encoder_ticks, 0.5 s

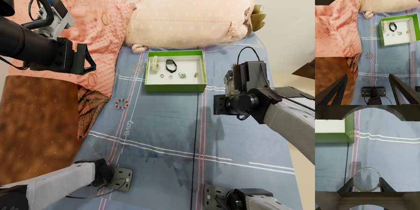R joints 11 82 50 -35 3 4, 313 -179 86, 39 3 -92, 10 -100 1, 59. L joints 13 78 98 -85 6 12, 272 274 309, 44 -1 -90, -1 -100 1, 92. Camera 64 -5 565, 41 15 -90, 17 -98 -8
2169,2982,2617,1649,2079,2097,59,2192,2931,3165,1080,2116,2183,92

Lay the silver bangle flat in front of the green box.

2309,2998,2610,1669,2056,2059,54,2192,2931,3165,1080,2116,2183,92
